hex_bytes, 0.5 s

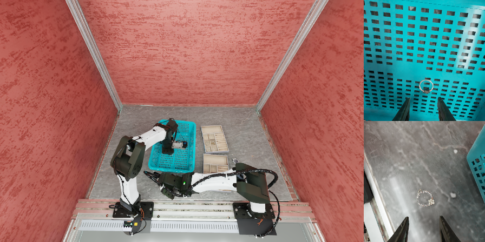R -85 838 225, -47 86 21, 41 0 91, 42. L -71 837 438, 10 99 4, 3 4 -100, 37. Camera 880, 0 77 63, 100 0 0

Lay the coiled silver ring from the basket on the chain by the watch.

7948039077EF7E880D92080080887B7EB7DF80E9D3
